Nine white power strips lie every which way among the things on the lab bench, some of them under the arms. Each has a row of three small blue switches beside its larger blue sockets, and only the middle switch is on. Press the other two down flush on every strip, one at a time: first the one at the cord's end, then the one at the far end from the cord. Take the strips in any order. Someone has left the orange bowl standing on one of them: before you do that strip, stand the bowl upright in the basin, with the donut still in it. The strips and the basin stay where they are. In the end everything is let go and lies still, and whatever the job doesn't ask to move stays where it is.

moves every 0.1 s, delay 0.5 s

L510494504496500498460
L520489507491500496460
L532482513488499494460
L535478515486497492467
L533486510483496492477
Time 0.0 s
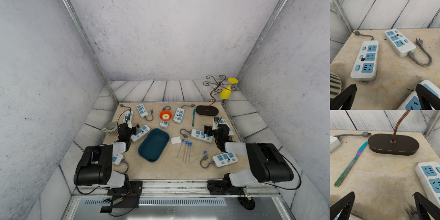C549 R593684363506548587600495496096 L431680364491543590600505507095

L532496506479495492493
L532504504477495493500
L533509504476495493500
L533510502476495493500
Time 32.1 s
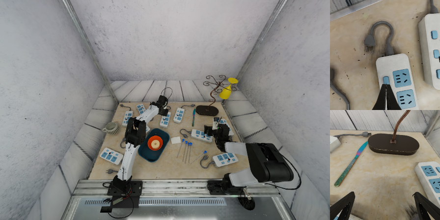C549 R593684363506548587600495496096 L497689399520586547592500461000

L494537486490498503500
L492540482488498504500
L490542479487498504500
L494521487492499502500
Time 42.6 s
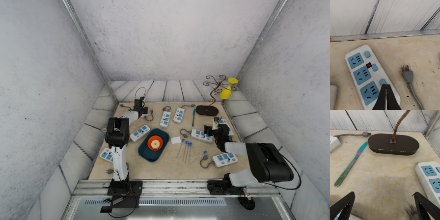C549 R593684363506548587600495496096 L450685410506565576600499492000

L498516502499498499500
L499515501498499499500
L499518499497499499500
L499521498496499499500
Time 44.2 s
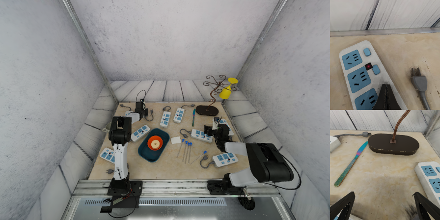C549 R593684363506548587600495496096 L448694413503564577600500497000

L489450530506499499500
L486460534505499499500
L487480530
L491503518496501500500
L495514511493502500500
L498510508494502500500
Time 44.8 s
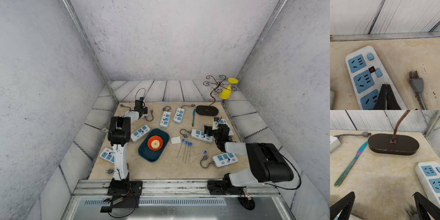C549 R593684363506548587600495496096 L447687416502562578600500497000

L498502510496502500500
L498497509498502500500
L498497508498502500500
L500498504498503500500
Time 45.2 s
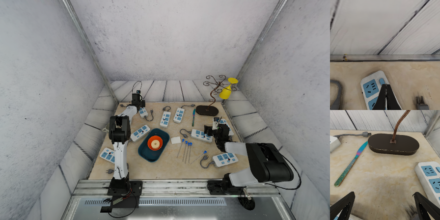C549 R593684363506548587600495496096 L441679427499557582600500501000

L500501503498503500500
L501503502498503499500
L501503504498502499500
L502500504
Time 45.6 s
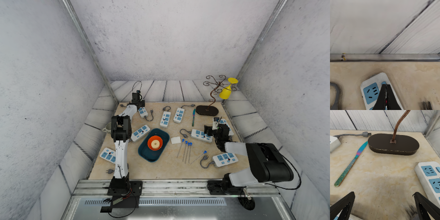C549 R593684363506548587600495496096 L439681430499560580600500502000

L503497502
L504495501
L504493501
L503493501
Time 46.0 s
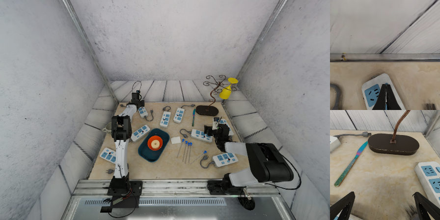C549 R593684363506548587600495496096 L438683431499561579600500502000

L504493501
L503494501
L502497500
L502499500
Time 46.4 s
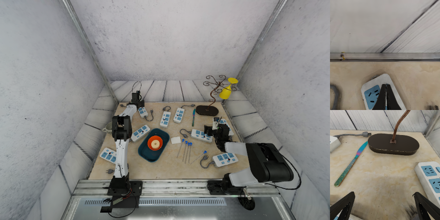C549 R593684363506548587600495496096 L438685431499562578600500502000

hold
hold
hold
hold
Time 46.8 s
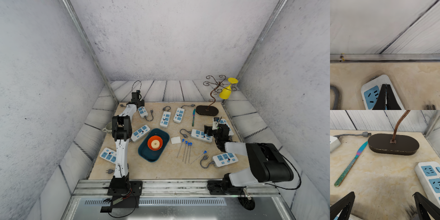C549 R593684363506548587600495496096 L438683431500562578600499501000

hold
L500506500499500500500
L500512500
L500523499496500500500
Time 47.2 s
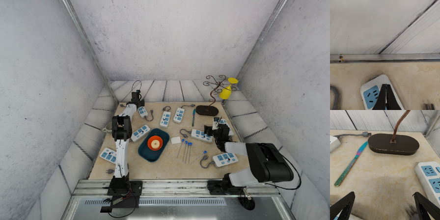C549 R593684363506548587600495496096 L439683431501562578600499500000

L500531498495500500500
L500532498495500500500
L500529497495500500500
L500525497496500500500
L500524496496500500500
L499533490492500500500
L499546484488500500500
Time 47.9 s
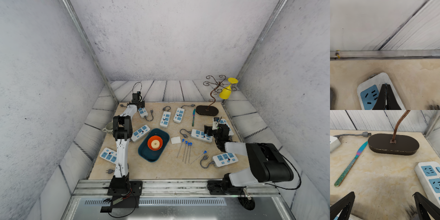C549 R593684363506548587600495496096 L439689431501565576600499500000

L500550481486500500500
L499553477484500500500
L498540481487499501500
L498526485491499500500
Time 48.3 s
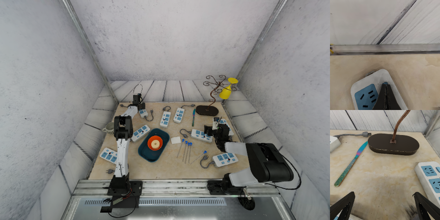C549 R593684363506548587600495496096 L439694431501567574600499500000

L498513490495499500500
L498501495498499501500
L499479497502499501500
L498458499505499500500
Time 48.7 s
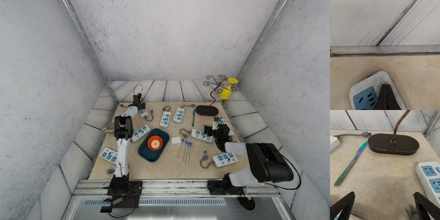C549 R593684363506548587600495496096 L439694431501566575600499499000

L494450493504492500500
L489443489503484500500
L483442483503478499500
L480451477501474498500
L477464471499472498500
L477476467498471498500
L477483464497470498500
L476485463497470498500
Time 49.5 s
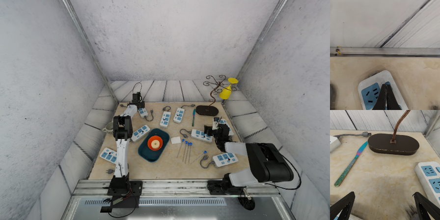C549 R593684363506548587600495496096 L437688430496566575600500505000

L475484463498470498500
L474484463499470499500
L474486462499470499500
L474489462499470499500
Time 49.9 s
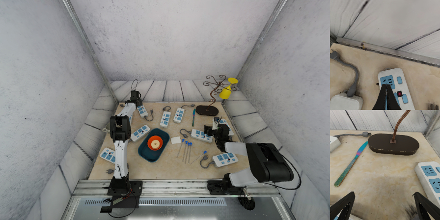C549 R593684363506548587600495496096 L430679424479567571596499529000

L474494461499470500500
L476496462499471500500
L482494469499477501500
L484496473499479501500
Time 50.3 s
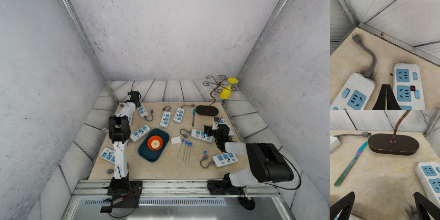C549 R593684363506548587600495496096 L423680416464571560585499553000

L485497476499481501500
L486498480500483502500
L486501482499484502500
L487504484498487502500
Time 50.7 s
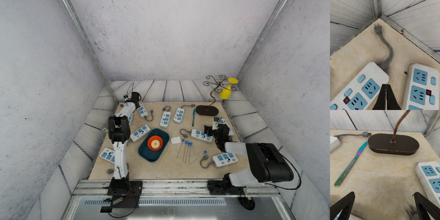C549 R593684363506548587600495496096 L418682408452573548570499572000

L488506486498488502500
L489509486497489503500
L489510486497489503500
L490510487497489503500
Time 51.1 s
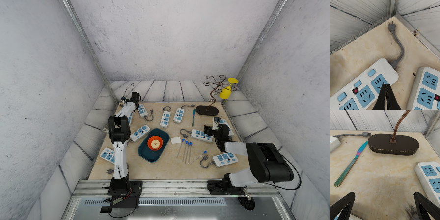C549 R593684363506548587600495496096 L415682403446574540559498581000

L491507487497490503500
L491503489498492503500
L492501489498494504500
L492499491498495504500
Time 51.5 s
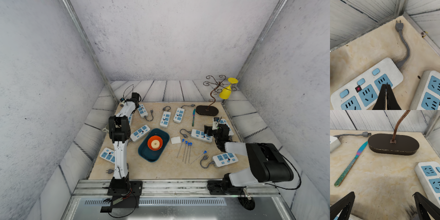C549 R593684363506548587600495496096 L414683401444575536552498585000

L492499491498496504500
L493499491498496504500
L494500493498497503500
L496501494498498502500
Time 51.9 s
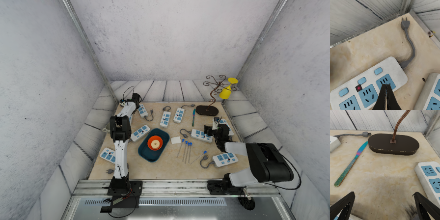C549 R593684363506548587600495496096 L413686400443576532547499588000

L497501496
L499501498
hold
hold
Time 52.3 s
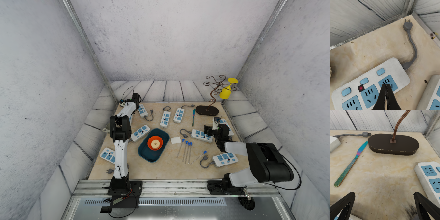C549 R593684363506548587600495496096 L412685399441575530545500589000

hold
hold
L495502504504496503500
L489504508508493507500
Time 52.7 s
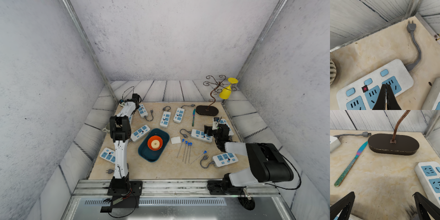C549 R593684363506548587600495496096 L411685398439574528544502590000

L485507510510490510500
L484510511511490510500
L487515507507492508500
L491518504504495506500
L494520501501497504500
L497521500499498502500
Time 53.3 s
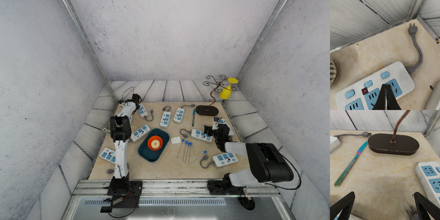C549 R593684363506548587600495496096 L409686399435571528541501591000

L498523498497499501500
L499524498497499501500
L502529495495500498500
L505538492492501496500
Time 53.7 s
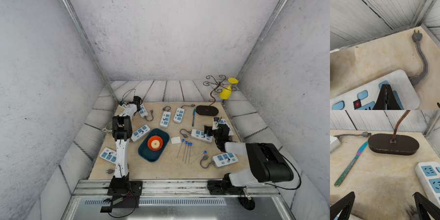C549 R593684363506548587600495496096 L406691400429565527534499594000

L507540492491502493500
L509542490490503492500
L507521495494503493500
L505502499498503495500
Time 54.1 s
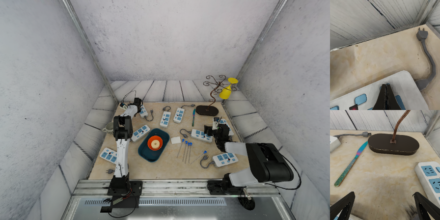C549 R593684363506548587600495496096 L405694400426562525532501595000

L506483501502503495500
L506465504506503495500
L506459497507503494500
L506453491509502495500
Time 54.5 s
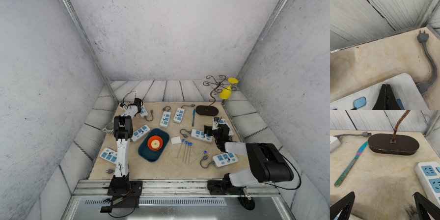C549 R593684363506548587600495496096 L404694400424560524531501595000

L505459478509501496500
L505467474509500496500
L505477473508500496500
L505482488508500496500
L505486492508501496500
L505488493508501496500
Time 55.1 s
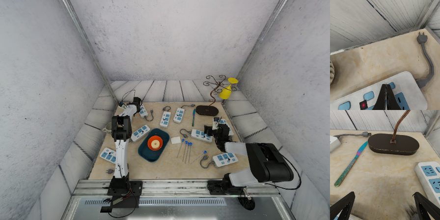C549 R593684363506548587600495496096 L405689397426562525532500595000

L505489489506501497500
L505486493507501497500
L505484497508501497500
L505485498507501497500
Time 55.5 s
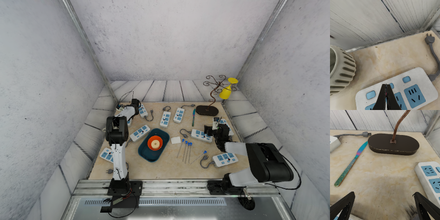C549 R593684363506548587600495496096 L405685387427563525531498595000

L505487498506501497500
L505489499506501497500
L505491498505501497500
L505489499505501497500
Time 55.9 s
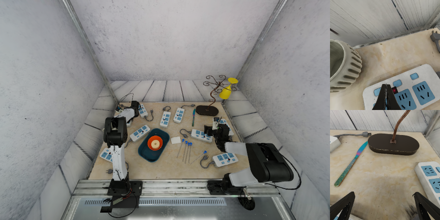C549 R593684363506548587600495496096 L405687383427564525531498595000

L505487502505501497500
L505485503506501497500
L505484504506501497500
L505484504506501498500
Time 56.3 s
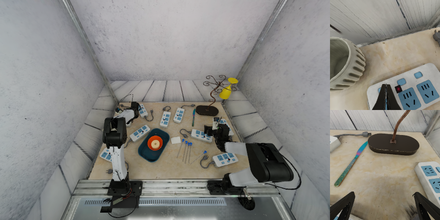C549 R593684363506548587600495496096 L405688380427564524530498595000

L505484504506502498500
L504487503505502498500
L504492503503501498500
L503499502
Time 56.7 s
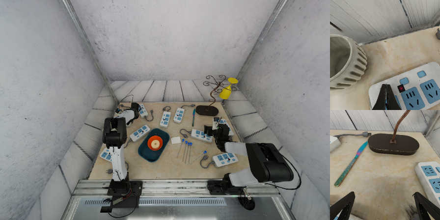C549 R593684363506548587600495496096 L405689380427564524530498595000

L502503501
L501503501
L500503500
L500502500
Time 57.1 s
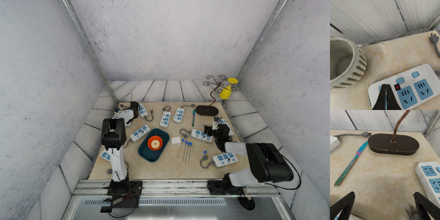C549 R593684363506548587600495496096 L406684380428564527530493595000

L500502500
L500502500
L499502500
L499502501
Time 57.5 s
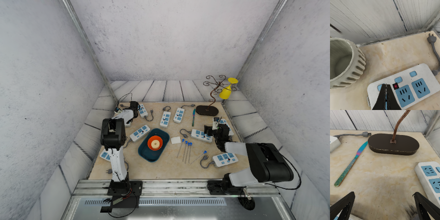C549 R593684363506548587600495496096 L406684380429565528530492595000

L500503500
L500503500
L500504499
L500504499
L500503499
hold
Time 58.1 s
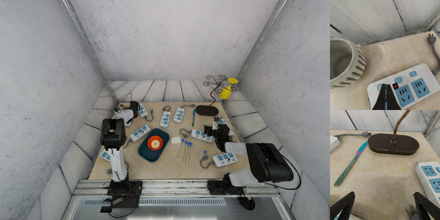C549 R593684363506548587600495496096 L406684381429565528530492595000

hold
hold
L500504499498501500500
L501509497495502500500
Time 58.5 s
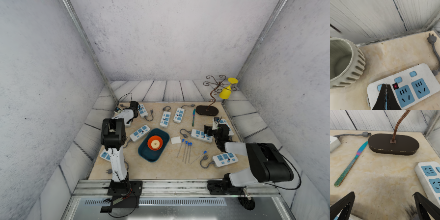C549 R593684363506548587600495496096 L406684381429565528530492595000

L501517496493502500500
L502524495492502500500
L501526495492502500500
L501525495492502500500
R493494506498498500460 L500523495492502500500
R485489511497497500460 L501524494492502500500
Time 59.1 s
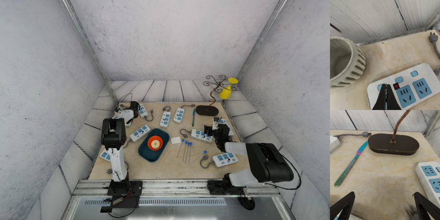C549 R593684363506548587600495496096 L406686380429565527530494595000

R475484519495495500460 L502522493492502499500
R466483523494494500460 L505527492491502497500
R469489520492495500460 L506530491491503495500
R470497518490495499472 L507531490490503494500
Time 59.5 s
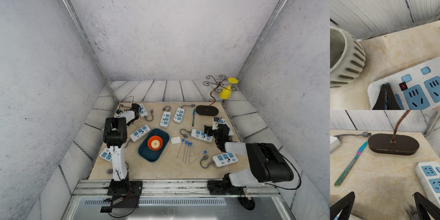C549 R593684363506549587600495496087 L406693379429567523530500595000

R470506517487496499489 L509532488490503493500
R468508518487495499500 L510533488489504492500
R467506519487495499500 L507521492493503494500
R467505519488495499500 L505509496497502496500
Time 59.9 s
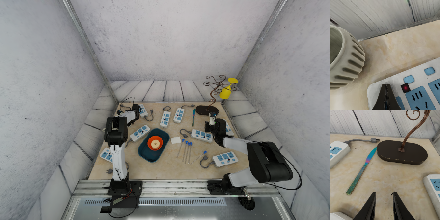C549 R585677370500549587600495503020 L406694379427565521530502595000

R467506519488495499500 L504499500501502497500
R466508519488495499500 L503486502504502497500
R465510518488495499500 L504473503507502496500
R465511518488495499500 L504461504510502496500
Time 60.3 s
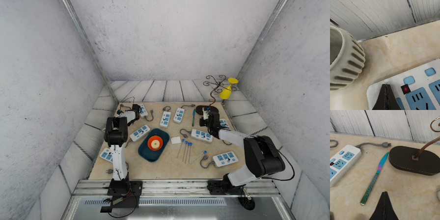C549 R574674378494555583599494511000 L405694379427564521530502595000

R464512518488494499500 L504456502509502498500
R464514518487494499500 L503456498507501499500
R465514517487494499500 L503464494503501499500
R464518516487494499500 L502461490
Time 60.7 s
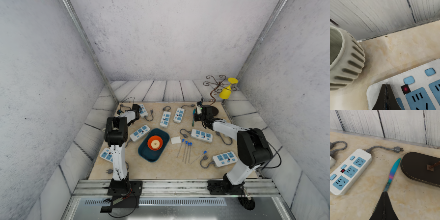C549 R563672387489561578598494518000 L406694379427565522530502595000

R464521514487493499500 L503454489
R466523512487493499500 L503447490
R475521504489495499500 L502453492504501499500
R480522501490496499500 L503459491503501499540
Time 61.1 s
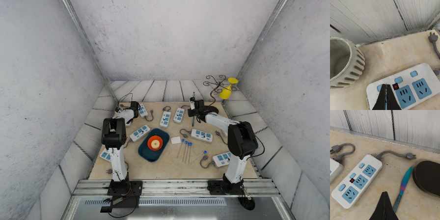C549 R552672396486566573597495524000 L406685381428564527530494595000

R484521499491496499500 L504467491502501499540
R483519502492496499500 L504469491501501499540
R484519501492496499500 L505469493502501499540
R486518499493496499500 L504469494503500499540
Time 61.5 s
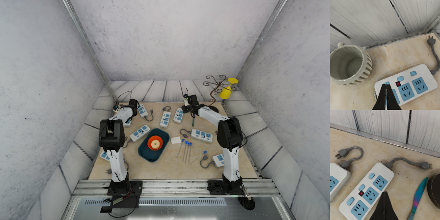C549 R541675405482571568595496530000 L406676378429565526530496595000

R489516497494497499500 L503473495504500499529
R490516496494497499500 L503476494504500500513
R491515497495497499500 L503476493504501500505
R490516498495497500500 L503475493504501500500
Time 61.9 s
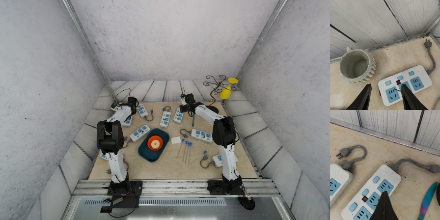C549 R537678407480575563594497533000 L406670376429565525531497595057

R490517497495497500500 L503475493504501500500
R490516497496497499500 L502478493503500500500
R492513496496497499500 L502482495
R493510495497497499500 L501483496503500500500
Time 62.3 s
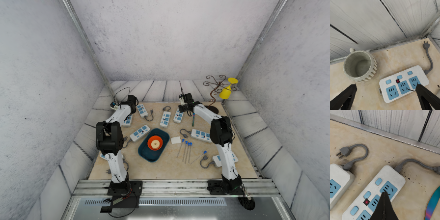C549 R535680408480577561594498534000 L407666375429565525530496595095

R493508496497497499500 L501483497504500500500
R494508496497498499500 L501483498504500500500
R494508496497498499500 L501483499504500500500
R495509496498498500500 L501483499504501500500
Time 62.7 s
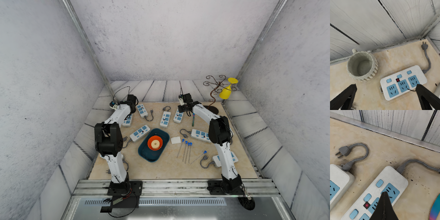C549 R534683409479578559594499535000 L408664374429565526531496595095

R497508496 L501484499504501500500
R499505498 L501488499503501500500
R501504499 L500496500
R501504499 L500502500
